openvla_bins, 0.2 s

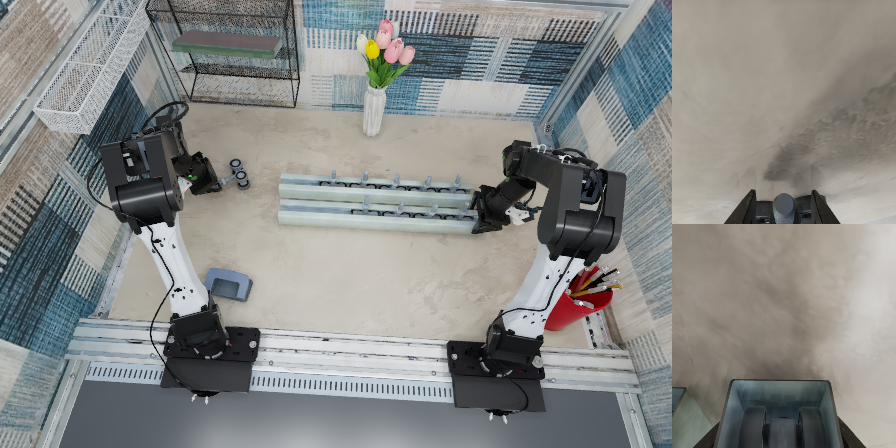R 359 -7 1001, -28 48 83, -6 86 -51, 55. L -326 -109 1051, 28 23 93, -46 -82 34, 31. Camera 877, 2 -51 -86

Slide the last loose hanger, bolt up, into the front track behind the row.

128 128 128 128 128 128 125 128 128 128 128 128 128 0
